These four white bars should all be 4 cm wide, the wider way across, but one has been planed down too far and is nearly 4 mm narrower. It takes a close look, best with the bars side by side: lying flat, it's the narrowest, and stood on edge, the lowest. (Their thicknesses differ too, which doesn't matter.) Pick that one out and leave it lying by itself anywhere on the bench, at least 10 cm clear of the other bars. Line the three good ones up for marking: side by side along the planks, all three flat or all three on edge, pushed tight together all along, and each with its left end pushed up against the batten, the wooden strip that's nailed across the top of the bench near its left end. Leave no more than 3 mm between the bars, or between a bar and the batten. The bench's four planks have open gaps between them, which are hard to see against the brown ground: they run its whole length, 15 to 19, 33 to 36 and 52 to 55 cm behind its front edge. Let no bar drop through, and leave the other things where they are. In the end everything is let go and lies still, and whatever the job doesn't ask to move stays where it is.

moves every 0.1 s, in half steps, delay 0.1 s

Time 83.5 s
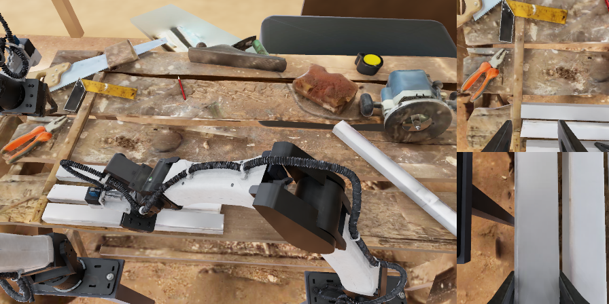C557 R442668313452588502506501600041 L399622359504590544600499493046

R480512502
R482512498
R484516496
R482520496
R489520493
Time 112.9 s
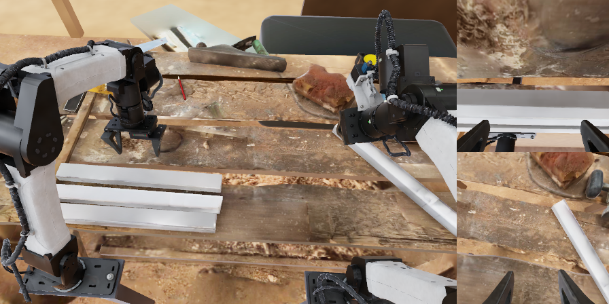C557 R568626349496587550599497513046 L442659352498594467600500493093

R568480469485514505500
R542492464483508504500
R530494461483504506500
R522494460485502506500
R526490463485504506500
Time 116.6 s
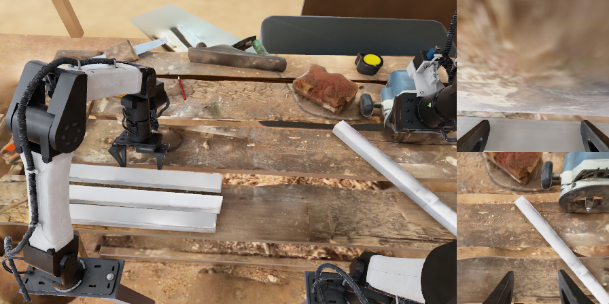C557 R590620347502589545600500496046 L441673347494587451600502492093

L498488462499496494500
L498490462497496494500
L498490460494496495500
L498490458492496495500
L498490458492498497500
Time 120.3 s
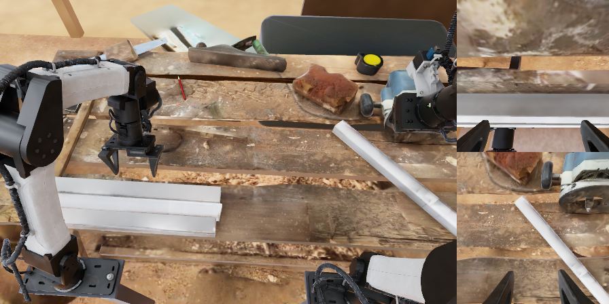C557 R590620347502589545600500496046 L440662340499589455600498493093

L412454513550500501500
L406486516542502504500
L407498524542504504500
L410498535550508503500
L411494543554508502500
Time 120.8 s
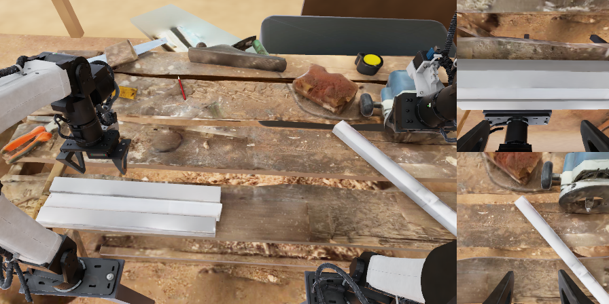C557 R590620347502589545600500496046 L425649333503596472600496497093

L411490547558508504500
L406488549558508506500
L406488549556510506500
L402484548555510508500
L402482548555510510500
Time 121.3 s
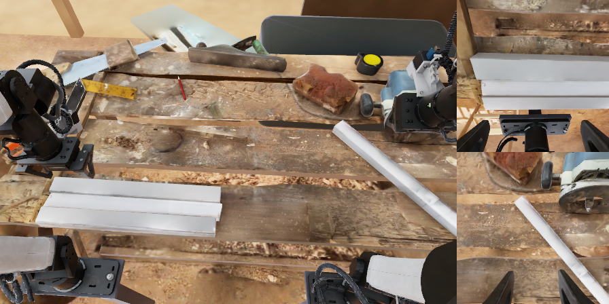C557 R590620347502589545600500496046 L411646329506599491600493498093

L406482549553512510500
L430486555547512509500
L438486558543514509500
L442486558541512508500
L440484556541510508500
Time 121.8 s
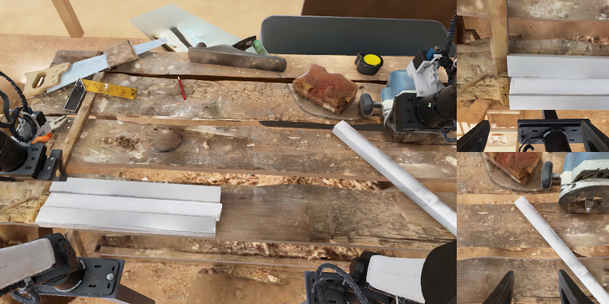C557 R590620347502589545600500496046 L398642326507599508600494496093

L440484556541508510500
L446486557539508512500
L448486557535508512500
L450486555535506514500
L448486555533504513500
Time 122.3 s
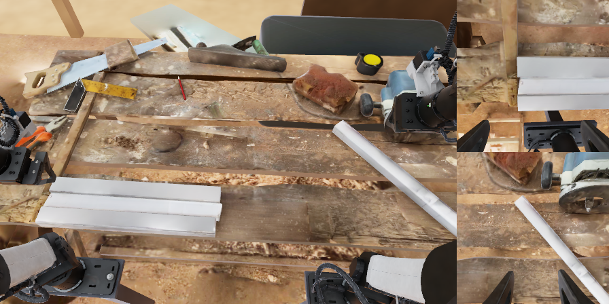C557 R590620347502589545600500496046 L393641325509598516599491495093

L446484555535504514500
L446484555533504513500
L450486555531504515500
L454486556528504517500
L456488556528502517500
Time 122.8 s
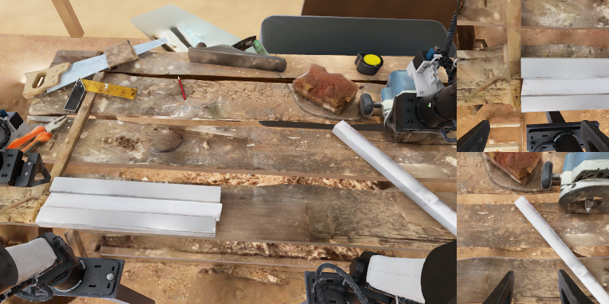C557 R590620347502589545600500496046 L391640325511597520599490494093

L456488556526502517500
L456488556526500517500
L456488554526500517500
L458488552524500517500
L463490546521500514500
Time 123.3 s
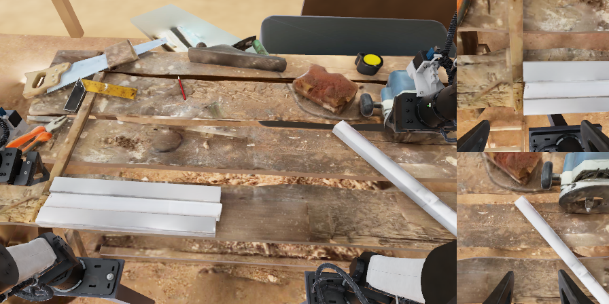C557 R590620347502589545600500496046 L390640326510597523599491493093

L468492539517500514500
L472492533515500512500
L479494526511500509500
L484496518507500507500
L491498511
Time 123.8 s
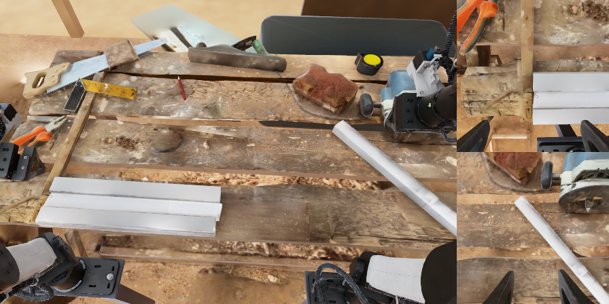C557 R590620347502589545600500496046 L387639331505595530600497492093

L495500506
hold
hold
hold
hold
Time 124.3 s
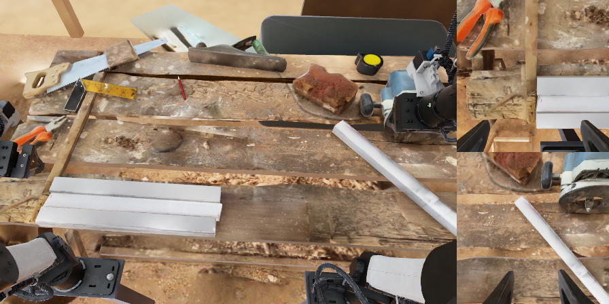C557 R590620347502589545600500496046 L386639332504595532600499492093

hold
hold
hold
hold
hold
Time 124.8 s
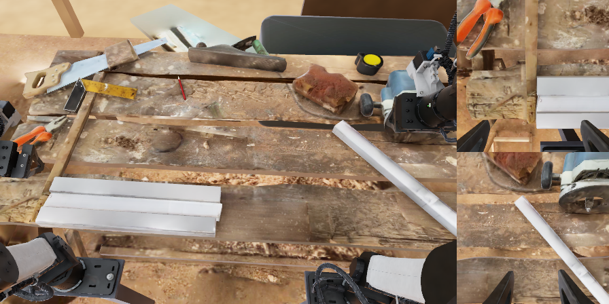C557 R590620347502589545600500496046 L386639332504595532600499492093

hold
hold
hold
hold
hold
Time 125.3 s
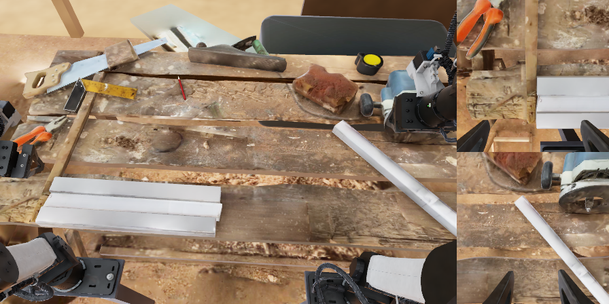C557 R590620347502589545600500496046 L386639332504595532600499492093

done
